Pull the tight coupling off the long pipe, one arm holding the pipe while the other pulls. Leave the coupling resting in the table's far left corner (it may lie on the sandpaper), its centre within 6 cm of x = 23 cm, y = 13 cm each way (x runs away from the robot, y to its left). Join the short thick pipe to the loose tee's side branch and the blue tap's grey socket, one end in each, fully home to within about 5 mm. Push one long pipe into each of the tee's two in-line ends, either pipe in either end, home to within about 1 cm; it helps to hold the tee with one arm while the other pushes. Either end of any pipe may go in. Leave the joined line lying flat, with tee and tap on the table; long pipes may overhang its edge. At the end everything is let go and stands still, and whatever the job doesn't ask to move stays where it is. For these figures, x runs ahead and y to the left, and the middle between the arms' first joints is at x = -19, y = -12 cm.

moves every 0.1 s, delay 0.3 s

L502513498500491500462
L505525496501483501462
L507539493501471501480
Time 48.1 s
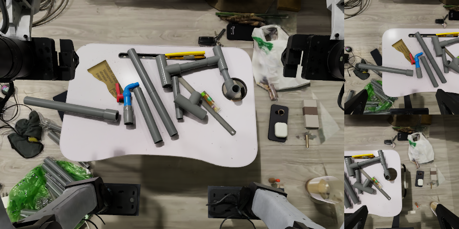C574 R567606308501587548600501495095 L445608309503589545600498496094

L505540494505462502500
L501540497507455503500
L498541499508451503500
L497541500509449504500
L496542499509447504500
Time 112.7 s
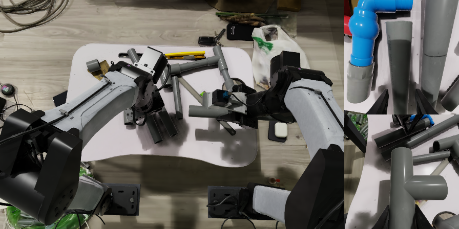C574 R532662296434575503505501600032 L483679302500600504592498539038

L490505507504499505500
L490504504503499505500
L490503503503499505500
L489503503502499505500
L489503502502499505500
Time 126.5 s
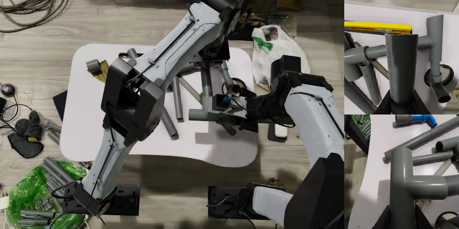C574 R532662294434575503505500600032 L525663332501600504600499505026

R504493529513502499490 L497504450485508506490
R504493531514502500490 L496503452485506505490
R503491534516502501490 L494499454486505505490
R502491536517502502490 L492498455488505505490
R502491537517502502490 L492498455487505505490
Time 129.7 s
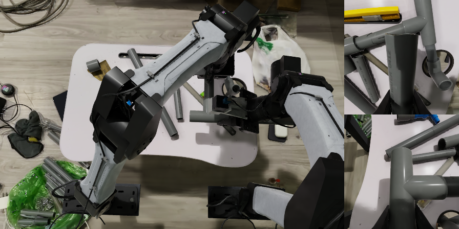C574 R532663293436577502504501600032 L528662324502599510600498496026

R496498492495500502490 L496475485494502504500
R496498492495500502490 L486467491501498504500
R496498492495500502490 L476463503509493504500
R496498492495500502490 L458476504519486505500
R496498492495500502490 L443485502528481506500
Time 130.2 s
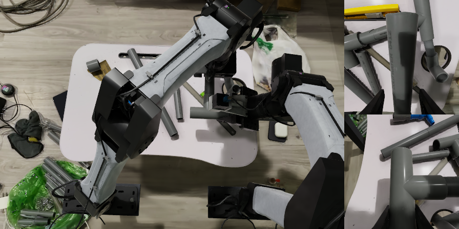C574 R533663296436577505505497600032 L528658323501600507600500495049

R496498492495500502490 L433497500534478506500
R496498493495500502490 L438501510539476505500
R496498493496500502490 L442509517542475504500
R497499494496500502490 L444514519542475504500
R497499495497500502490 L454517519537478503500
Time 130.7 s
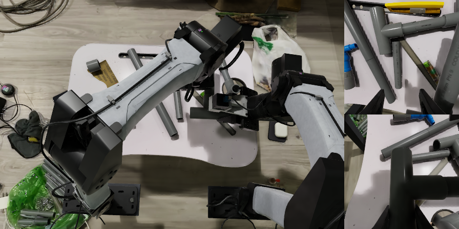C574 R533663295436577505505497600032 L509656315489596524599509511049

R497499495497500502490 L465515520533482501500
R497499495497500502490 L479507523527486499500
R497499495497500502490 L485501520522489499500
R497499495497500501490 L493492519517492498500
R497499495497500501490 L495490515513495499500
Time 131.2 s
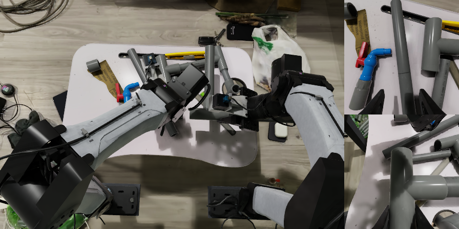C574 R533663295436576504505498600032 L488669313472582550593510536049

R498500497 L496491511509496500500
R499500498 L494492508506497501500
R499500498 L494493506505497502500
R499500498 L494493505504498502500
R499500498 L494493505504498502500
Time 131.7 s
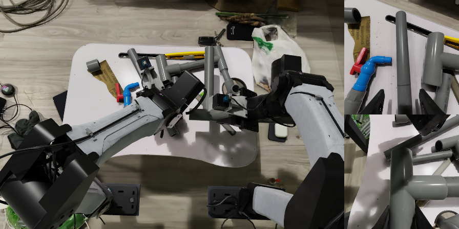C574 R532662294435576503505500600032 L487670317471576558591502542049

R498500498 L494493505504498502500
R498500498 L494493505504498502500
R499500498 L494494505504498502500
L494493505504498502500
R499500498 L494493505504498502500
R498500498 L494494505504498502500
R498500498 L494494505504498502500
R499500498 L494494505504498502500
L493494504504498502500
L493494504504498502500
R498500498 L494494504503498502500
R498500498 L495494503503499502500
L496494503503499501500
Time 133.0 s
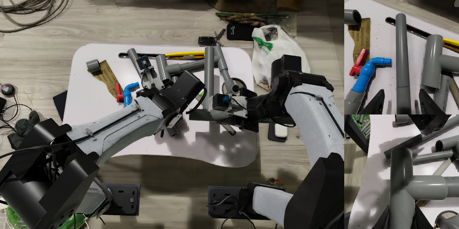C574 R532662294435576503505500600032 L486670317471575559590501543049

L496495503503499501500
L496495503
L496495503
L496494503
L496494503
L496495502
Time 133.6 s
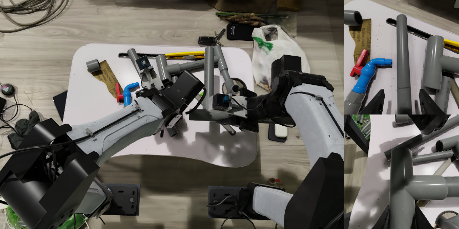C574 R532662294435576503505501600032 L486670318470574560590501543049

L497496502
L497496502
L497496502
L497505505
L497513508502498501500
L497522510
L497531510
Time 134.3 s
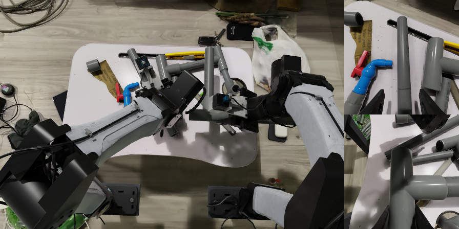C574 R532662294435576503505501600032 L486669318470574561590501543049

L497530509
L498525508
L500516508
L501513506
L501510504
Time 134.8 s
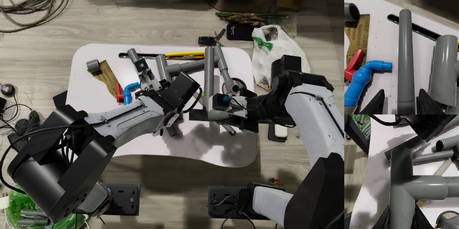C574 R532662294435576503505501600032 L484677320468573560589501546049

L500508502
L499507500498501503500
L498507499498501503500
L498507499498501503500
L498507499498501503500
